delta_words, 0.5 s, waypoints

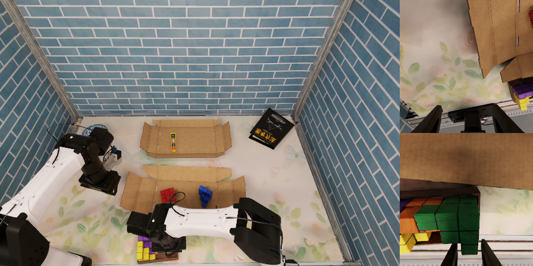R -88 835 205, 3 100 1, 100 -3 7, 27. L -314 733 357, -1 100 -2, 96 1 -28, 60. Camera 895, 0 77 64, 100 0 0

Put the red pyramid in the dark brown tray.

R right 4 up 55 away 5 tipaway 1 tipleft 1 close 2 L right 140 down 6 away 33 tipaway 1 ccw 25 open 8
